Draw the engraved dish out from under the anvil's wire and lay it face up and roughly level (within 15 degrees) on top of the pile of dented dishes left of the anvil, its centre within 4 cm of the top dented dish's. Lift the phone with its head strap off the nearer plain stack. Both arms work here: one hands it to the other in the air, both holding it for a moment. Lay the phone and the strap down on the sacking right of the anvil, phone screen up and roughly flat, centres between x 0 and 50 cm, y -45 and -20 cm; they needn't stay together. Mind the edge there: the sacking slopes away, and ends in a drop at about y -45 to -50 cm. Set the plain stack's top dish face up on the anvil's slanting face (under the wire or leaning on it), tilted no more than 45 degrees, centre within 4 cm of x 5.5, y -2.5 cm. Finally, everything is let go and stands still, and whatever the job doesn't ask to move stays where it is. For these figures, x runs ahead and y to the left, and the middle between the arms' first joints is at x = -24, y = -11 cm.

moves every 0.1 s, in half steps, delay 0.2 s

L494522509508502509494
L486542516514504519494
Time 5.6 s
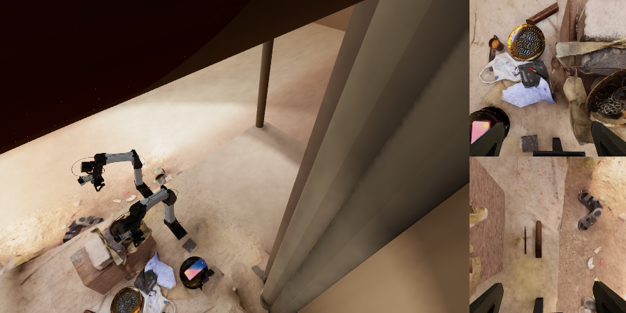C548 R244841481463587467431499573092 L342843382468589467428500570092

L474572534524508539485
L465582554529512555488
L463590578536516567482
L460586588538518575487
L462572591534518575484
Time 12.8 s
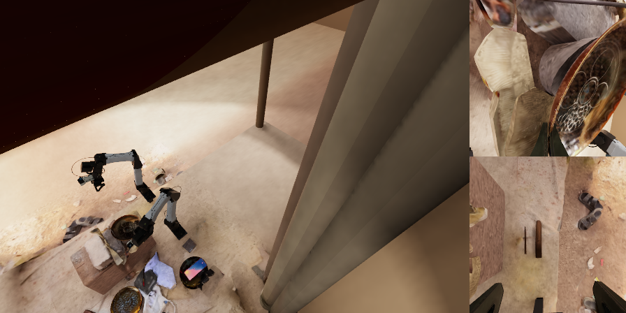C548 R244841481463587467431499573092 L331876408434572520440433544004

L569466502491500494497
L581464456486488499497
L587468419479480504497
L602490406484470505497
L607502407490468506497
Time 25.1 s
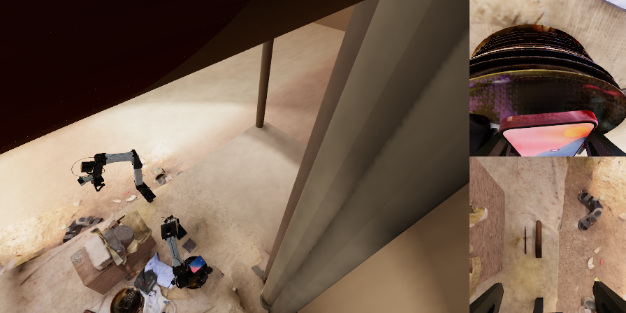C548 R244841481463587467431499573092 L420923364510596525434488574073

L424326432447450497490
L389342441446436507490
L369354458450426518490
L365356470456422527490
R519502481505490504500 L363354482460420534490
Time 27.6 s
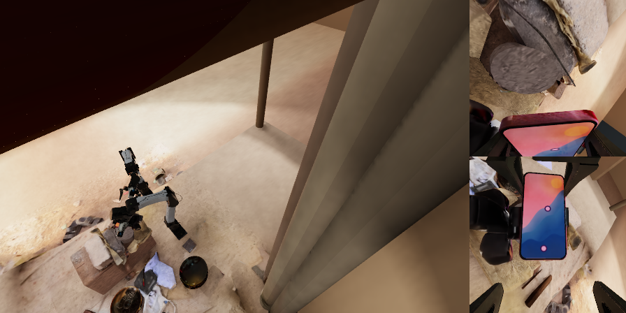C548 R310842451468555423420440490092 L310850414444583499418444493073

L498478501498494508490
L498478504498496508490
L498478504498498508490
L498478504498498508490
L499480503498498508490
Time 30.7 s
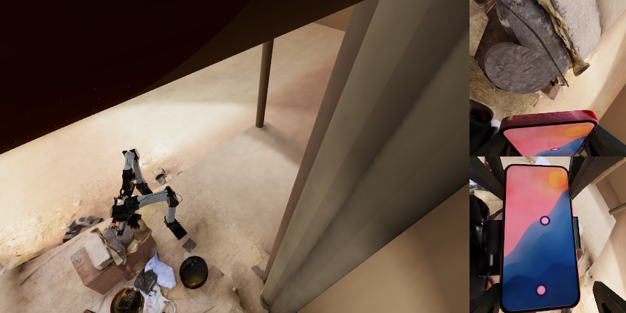C548 R302849438470553421420440491092 L310848414442581496419442489073

R506510494
R506508494
R504508495
R504506495
R502502499
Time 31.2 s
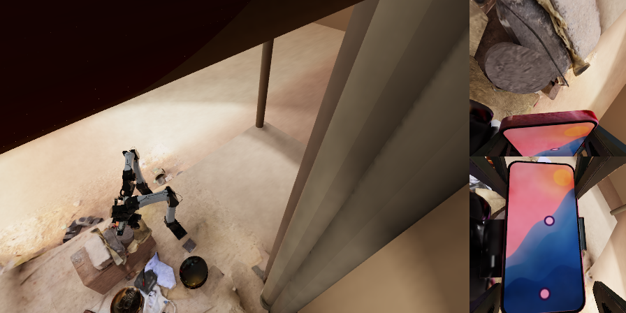C548 R302851437470554421421440489092 L310848414442581496419442490073

hold
hold
hold
R500498500500500500460
R500498500500500500460
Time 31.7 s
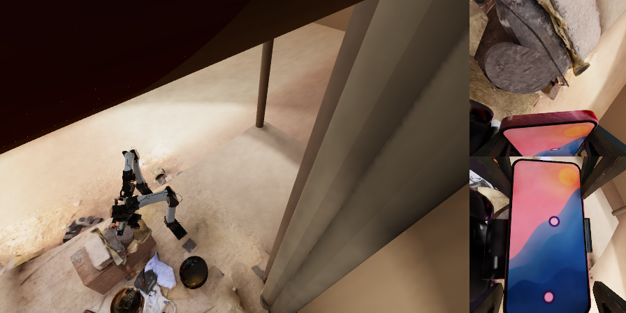C548 R303851437471554421421440488092 L310848414442581496419442490073

R498496501500502500460
R500496500500502500460
R500496500500502500460
hold
R500496500
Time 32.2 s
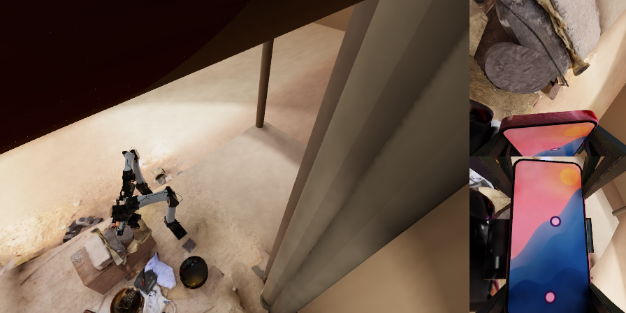C548 R303852437471555421421440488073 L309848414442581496420442490073

R500496500
R497496499
R497496499
R497496499
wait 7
L500500500500500500520
L500500500500500500520
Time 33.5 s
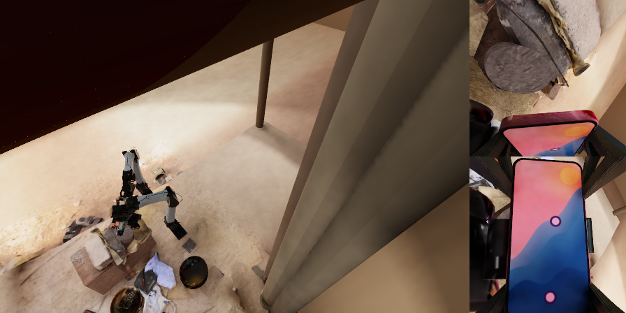C548 R303852437471555422421440487073 L310848414442581496419442489073

L500500500500500500517
R502484499492500498490 L499510498
R502482499491500496490 L496516498504498495500
R502484499491500496490 L496516498504498495500
R501486502493498497490 L496516498504498495500
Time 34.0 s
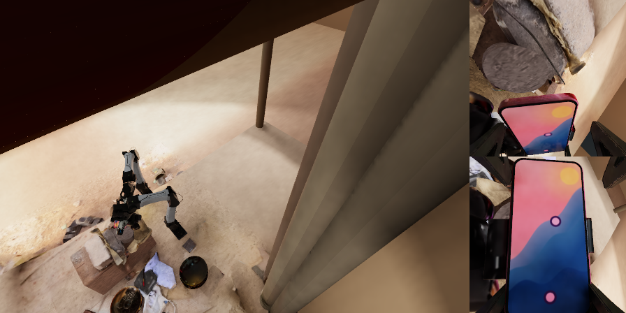C548 R302853437469557424422440486073 L310846414440580495421440491091

R502490503 L497516499504498495500
R502494503 L519494493
L542470488
R503504498 L564450463500494500500
R502504499 L575438438496490505500
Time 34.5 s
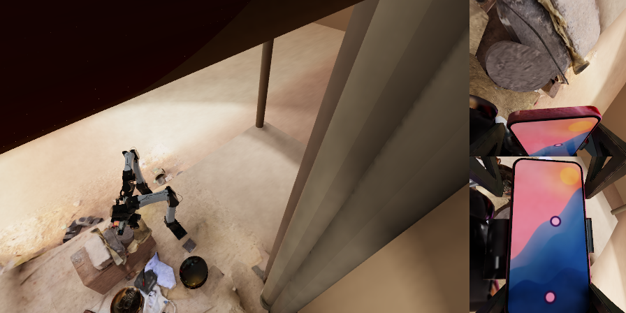C548 R302851437470555422421440488073 L311847415442582497419443489091

R483500526503506493490 L581462406494480506500
R467496553503512486490 L581482387494476506500
R441486592505520474490 L587510382496474500500
R430478615502526464490 L591522384496476500500
R420480614501528460490 L596536393496480498492
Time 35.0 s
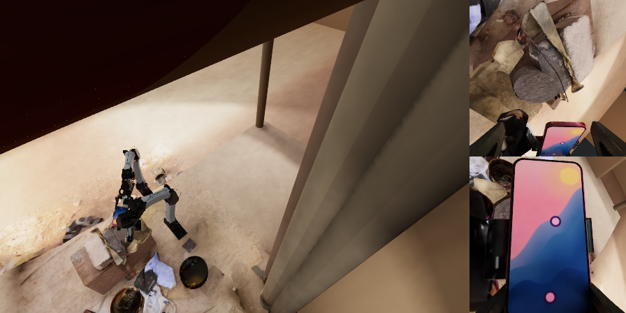C548 R299851443469558424419443490073 L329841396444582487423443473092

R418478596496526455490 L600550399498484497492
R418486569496522458490 L606568408501486495490
R426498547497512460490 L610576415501488495494
R421516524497506460490 L620578432502488496491
R410522510492504460490 L626578442501488497493
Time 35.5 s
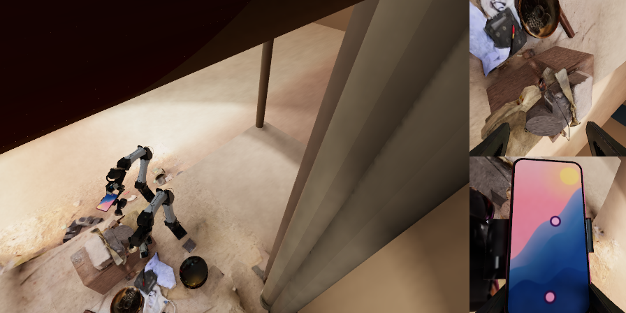C548 R273849469458566438410463521073 L351849373450583475429444456080

R396538491492506460490 L632576460500486500491
R385542481489508462490 L634578470500486500494
R386552466486510466490 L637578487501486502491
R388560458487514471490 L637578499499486503493
R404580439488516472490 L636578516498486504490
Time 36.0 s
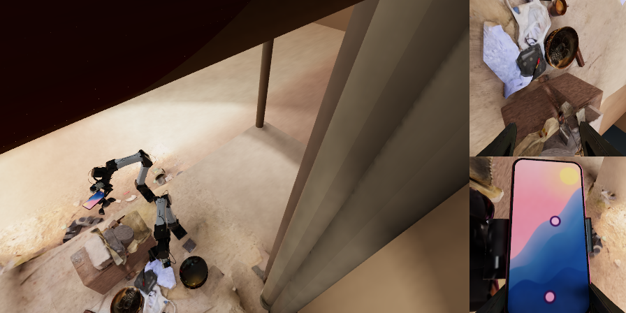C548 R246859476461577448411485544073 L380863361456584468437446443066

R415598430490520471490 L634576528496486505493
R438616421493518474490 L629576543494486506491
R457634414499518475490 L625578553492484507494
R476650410502514476490 L617578569490484506491
R485664413503516475490 L612576580488482507493
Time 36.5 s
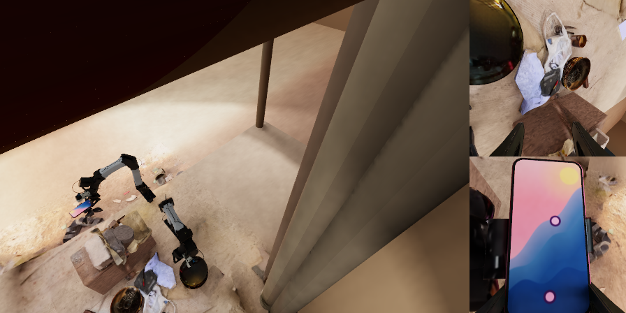C548 R222875464460577451418494558073 L411878366461583461450445433051

R486670419506516475490 L599574590485482507490
R484668423509518476490 L590576595483480506493
R482664424508516479490 L565572584481484507494
R474650418505516485490 L544568569481490507500
R470638420501512490490 L522562548476494507500
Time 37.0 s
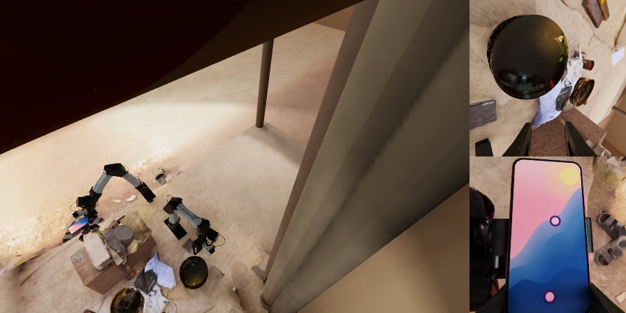C548 R215906446462582457425500566073 L436893384467579448466439428036

R473638425500510493490 L512560535475496508500
R488648446500506493490 L500560528472496512500
R502656461501502495490 L496562521471494513500
R511634479503500493490 L489560513470494511500
R512608486503498493490 L485554507471492510500
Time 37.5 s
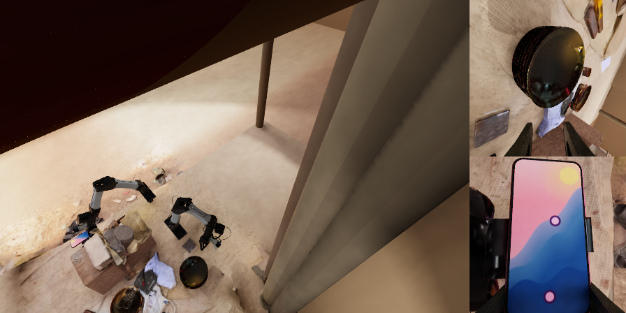C548 R208936433462583460431502572073 L443907393467570437475429434034

R510574485 L482538497476494507500
R503554482 L482526490483496506500
R506536482499494498490 L482518483489498505500
R511528487501494497490 L481516481491498505500
R513522490501494497490 L476516480494496509500
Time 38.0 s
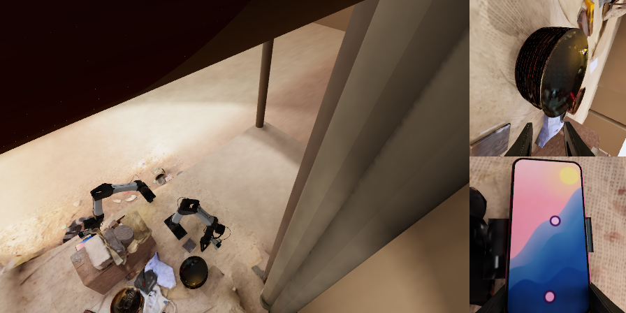C548 R209954432462584462432503574073 L442916394467561428479421443034

R513518490501494497490 L472518477497496511500
R513518490501494497490 L472518477498496513500
R515520491502494496490 L472518477498496513500
R514518492502494496516 L476514487498496513500
R511512495501494497516 L478508495498496513500
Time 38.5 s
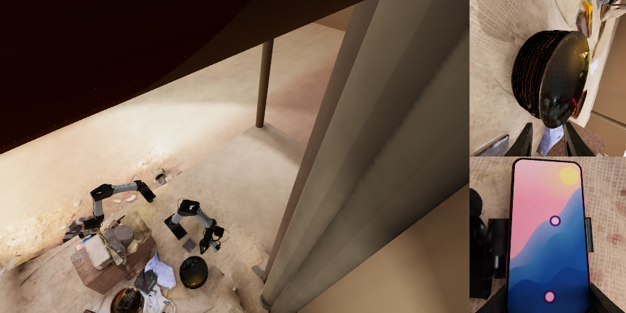C548 R209955431462584462432503573073 L441919390469560426477420444034

R510512501502496496513 L483506499497496511500
R514520512504498495500 L483504499496498509500
R514520512506498494500 L483504499498498508500
R514520512506498494500 L484504500498498508500
R513518511504498495500 L488504500500498507500
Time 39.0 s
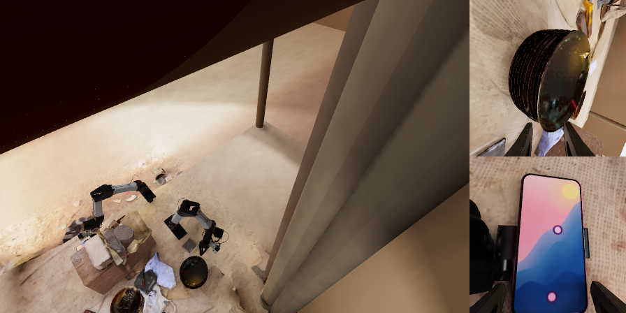C548 R208954429461583460431503573087 L440920389468559426479420444034

R511514510 L495502499
R519486519
R529464532
R541430548
R539394549
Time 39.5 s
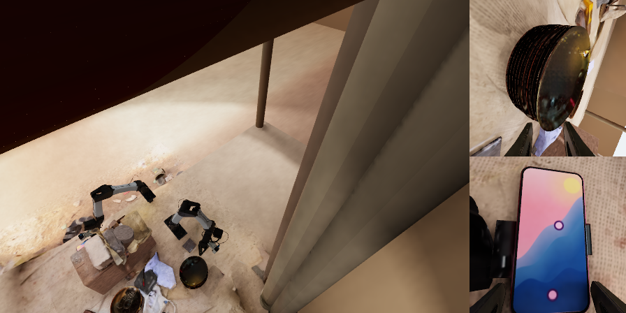C548 R210955430463584461431503572087 L438921389467558426482419445034

R529352548496500505500
R524326547492500510500
R520336544492500510500
R517360548492502507500
R510414536496502505500
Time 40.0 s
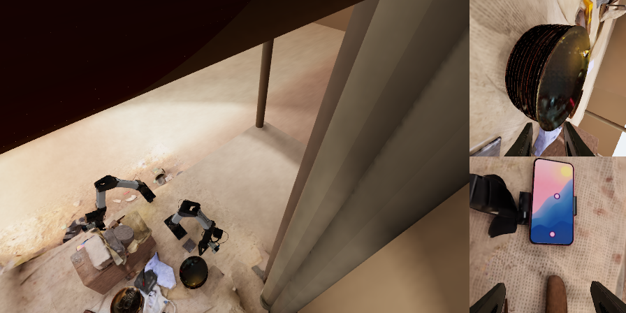C548 R221936441466586463430503571087 L438921388467558426482419445034

R503456524
R500482516
R503488517
R500486516
R500486516
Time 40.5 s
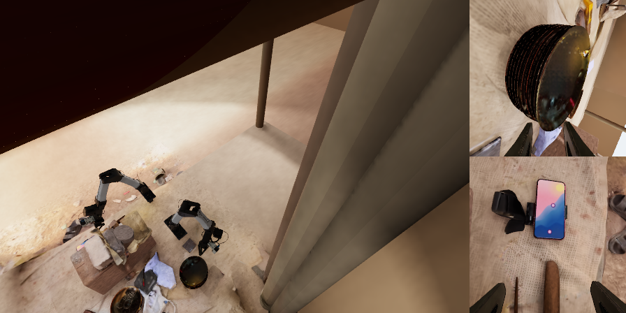C548 R222924444464585461430503571087 L438921388467558426482419445034

R497484511
R495484503
R498490501
hold
hold
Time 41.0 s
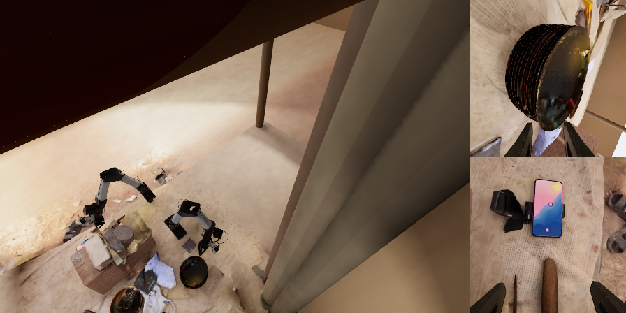C548 R222922445464585461430503572087 L438921388467558426482419445034

hold
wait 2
L498508492501500497500
L493516485503502493500
L488520479
L488520479
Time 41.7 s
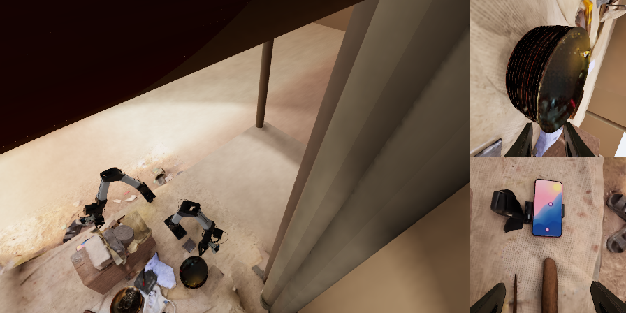C548 R222922446464585461430503572087 L438921388468558426480419445034

L491514485
L492512491505496504500
L496508498
L500504500
hold
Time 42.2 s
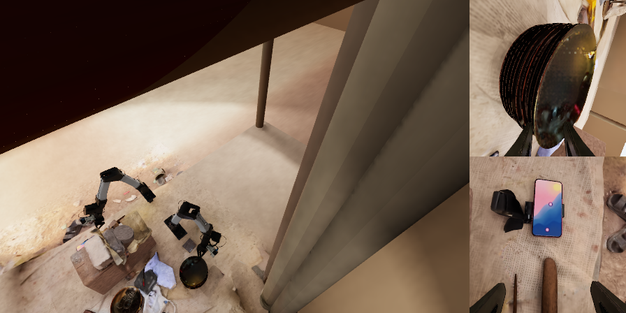C548 R222922446464585461430503572087 L436924384468560426479420444034

hold
hold
hold
L501502502500500500477
L500500500499500498477
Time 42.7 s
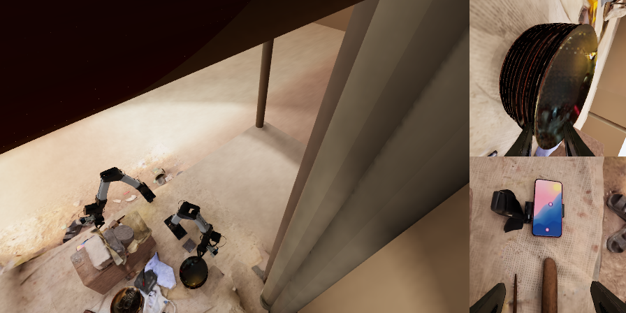C548 R222922446464585461430503572087 L436925384468560427480420443034

L499502498499500498489
L499500494
L497500490
L495502489
L496502493
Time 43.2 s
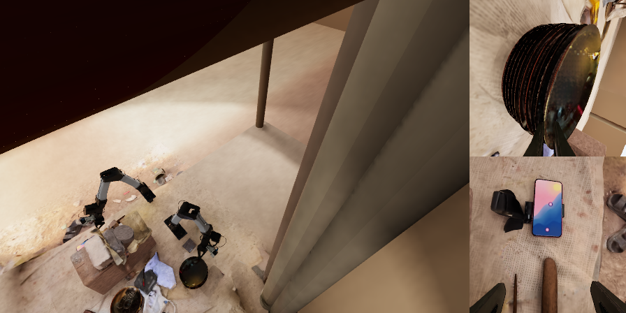C548 R222922446464585461430503572087 L436926384469561427479421443012

L497500495
L496498498
L496498498
L498498497
L498498497
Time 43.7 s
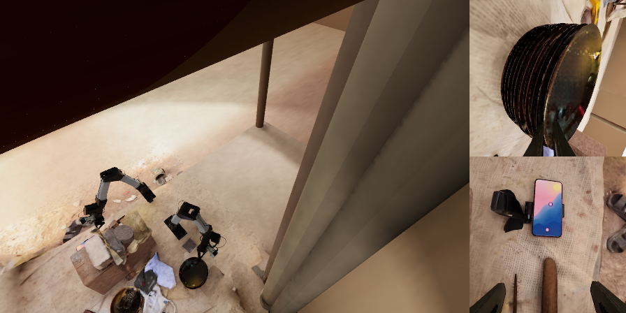C548 R222922446464585461430503572087 L436926383469561427479421443012

L498498497
L498498497
L498498497
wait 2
L497502490
L493508485
L491512485
L490514487
L489514490
L491512494
L496508498
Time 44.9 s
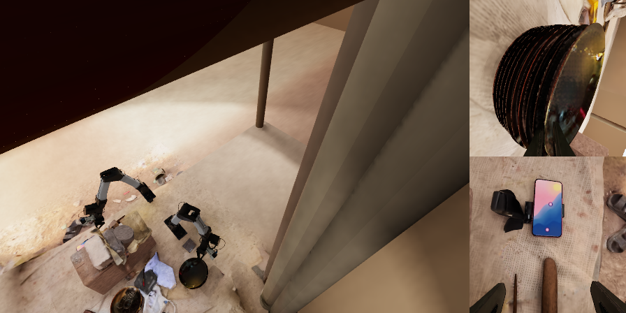C548 R222922446464585461430503572087 L435928380469560426478420444012

L498508501
L499506503503500501489
L499506503503500501489
L501504502
hold
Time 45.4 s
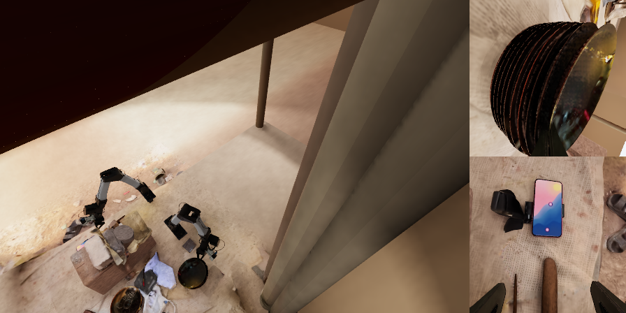C548 R222922446464585461430503572087 L434929379468560426480420444003

hold
L503498501
hold
L503498501
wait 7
L503468501
L502440499
L503400493499504494499
L512372486493506485499
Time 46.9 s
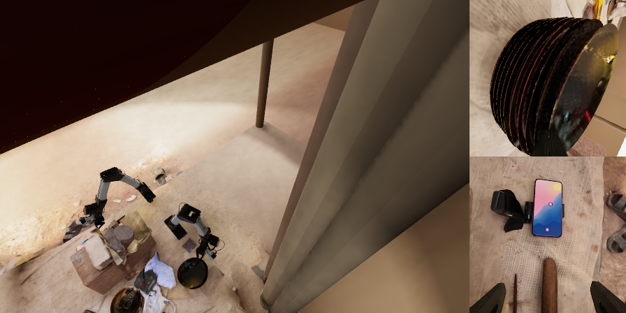C548 R222922446464585461430503572087 L432928380466560428482420442002

L498360471492516475499
L479358457492528467499
L439366453492542463499
L419374455491550459499
L404382469490554457499
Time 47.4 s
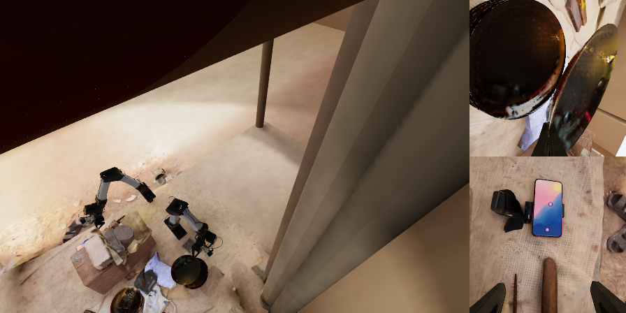C548 R222922446464585461430503572087 L426905377462562432474422443002

L400386479487554456499
L397392497486554457499
L394394510484554458499
L394400529481554458499
L394404541479554457499
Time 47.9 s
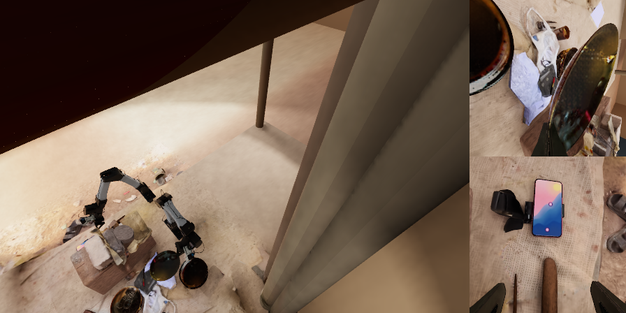C548 R222922446464585461430503572087 L402884375451569446441429462002

L397412558476554461499
L400418570475554463498
L401436579475560471498
L396450584477566477499
L393478570484570493499
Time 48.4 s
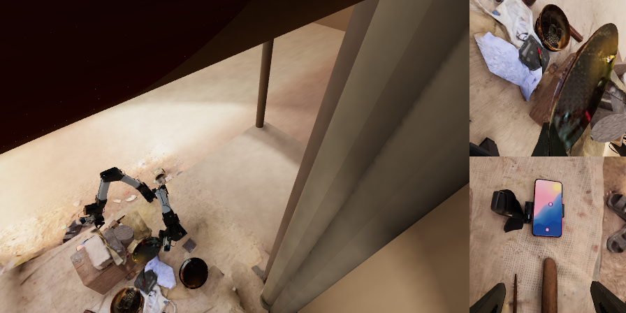C548 R222922446464585461430503572087 L376868388447575460419441497002

L390498557492572507499
L388524547508568521499
L383542546520566530499
L388546554529558532499
L395544566535554530498
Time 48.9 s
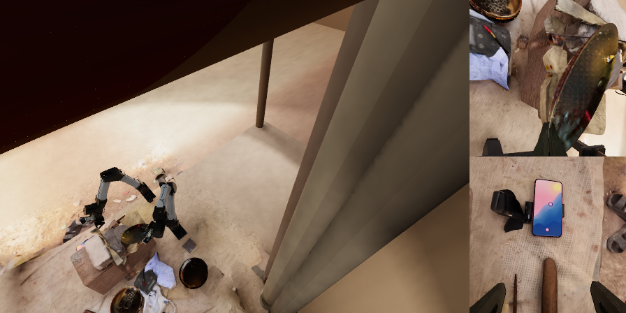C548 R222922446464585461430503572087 L352868402433573487429443542002

L424526560529538525499
L446512547523524519498
L472502527514512512498
L486498516510504505498
L492496507508500505498
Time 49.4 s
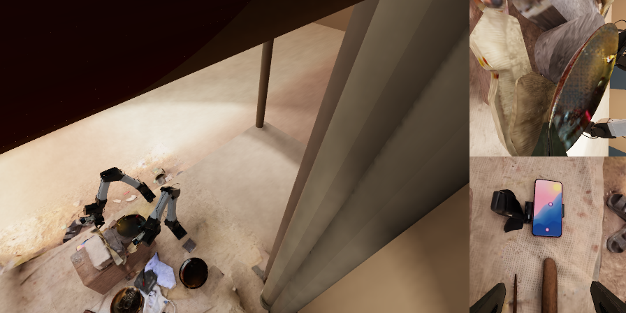C548 R222922446464585461430503572087 L336876412425562521453426549002

L492496507507500503499
L492496507505500504499
L494496506505500504499
L495496503
L497496502
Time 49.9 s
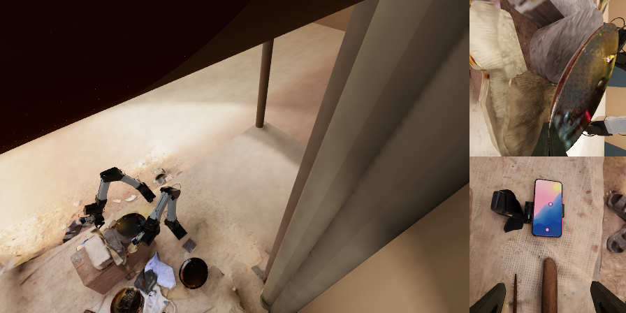C548 R222922446464585461430503572087 L335876413424561524455425548002

hold
hold
hold
hold
L488506488497502502499
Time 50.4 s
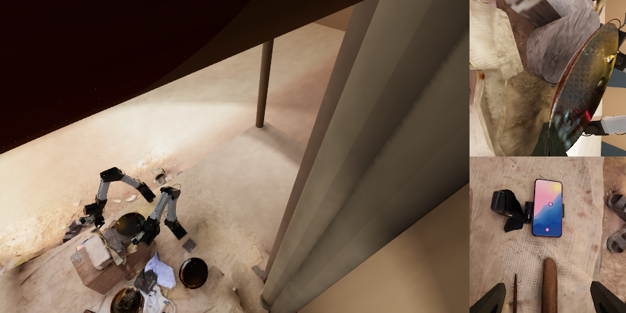C548 R222922446464585461430503572087 L335876414423559524456423547002

L478510479495502503498
L473510474496500505498
L472508477498498504499
L477508477496498505499
L478510476495498503499
L481510476497498502498
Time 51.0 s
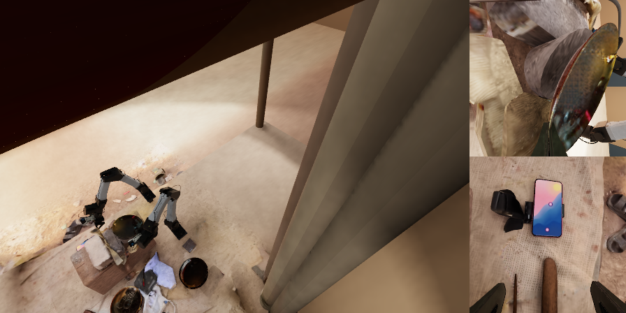C548 R222922446464585461430503572087 L329876409420556522461424552002

L483508475492498502498
L491506485
L498506492
L500504496
L500504496
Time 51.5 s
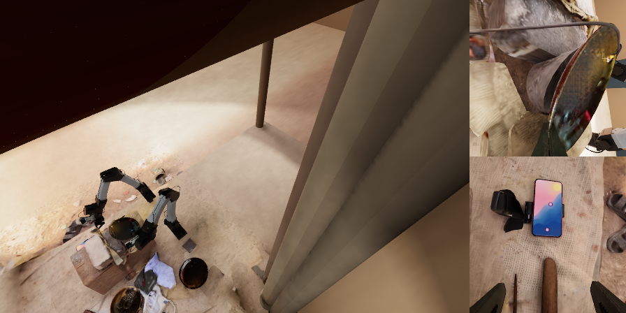C548 R222922446464585461430503572087 L325877405418554519464425555002

L500504496
L500504496
L499502498501498497519
L497500499501498497519
L500502500501498497512
L503504498
L503504498
L505504497
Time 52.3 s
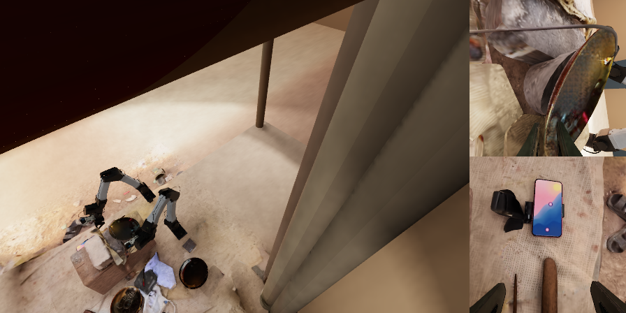C548 R222922446464585461430503572087 L324877405417553520464424554020

L505506497
L505506497
L505506497
L505504497
L504504500
hold
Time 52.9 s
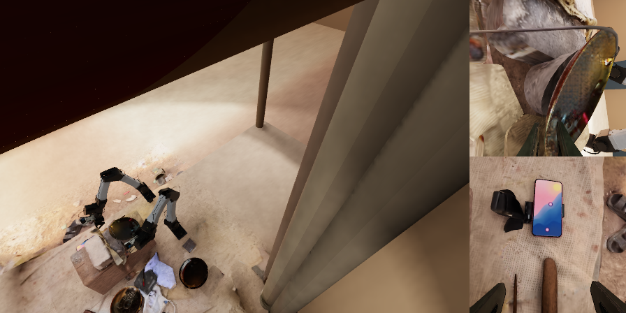C548 R222922446464585461430503572087 L324877405418553519464424554020

hold
hold
L521486496
L541474491
L551450460481500500515
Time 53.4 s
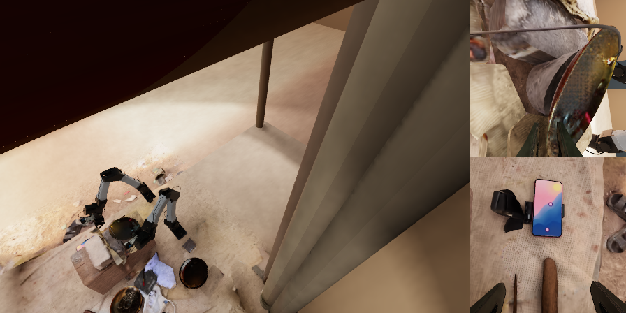C548 R222922446464585461430503572087 L325877405419555519462425554020

L549428426458502504515
L558424406441502496526
L572430398432502485519
L563446415440504482516
L550462437453506484507
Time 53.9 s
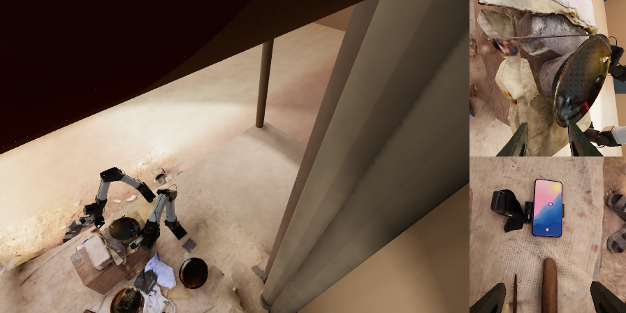C548 R222922446464585461430503572087 L338869398421560510456432559048

L529480463472506489500
L515486475482504494500
L505488481489502497500
L503488482495500499500
L502486485
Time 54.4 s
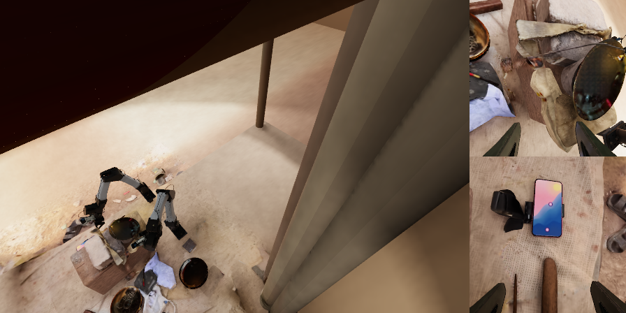C548 R222922446464585461430503572087 L345864390426567498453450573059

L501486483
L500490488
L500494493
L501496497
hold
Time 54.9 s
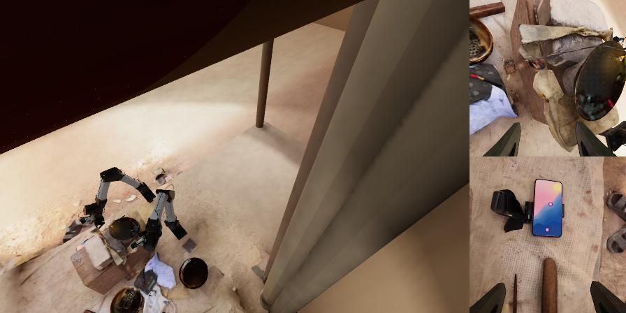C548 R222922446464585461430503572087 L346863389426567496453452574059

hold
hold
hold
hold
hold
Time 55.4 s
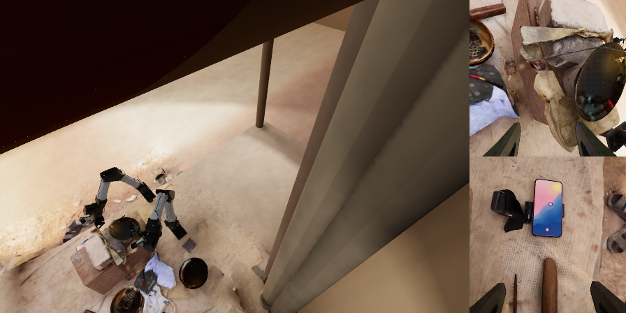C548 R222922446464585461430503572087 L346862388426567496452452574059

hold
hold
hold
hold
hold
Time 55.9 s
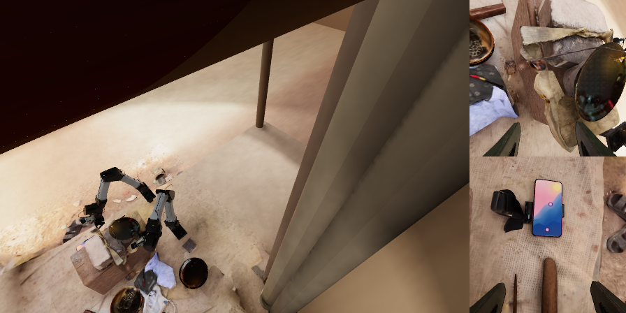C548 R222922446464585461430503572087 L346862388426567496452452574059

hold
hold
hold
hold
hold
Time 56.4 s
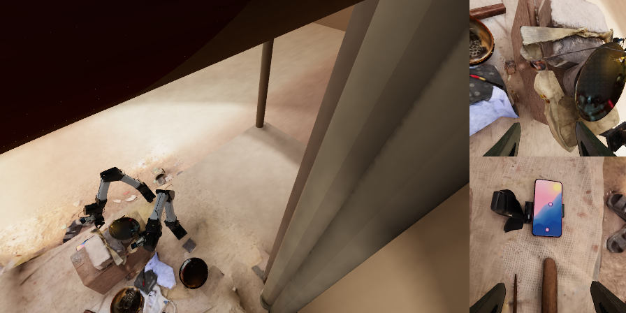C548 R222922446464585461430503572087 L346862388426567496452452574059

done
